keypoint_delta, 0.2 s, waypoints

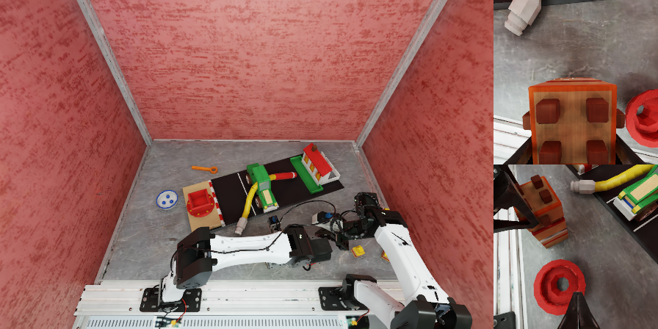R 257 745 294, -69 71 16, 22 0 97, 0. L 111 770 242, -9 93 35, 96 -1 28, 63. Camera 886, 1 78 63, 100 -1 0

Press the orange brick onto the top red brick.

R500500500 L500502501460502488540501511
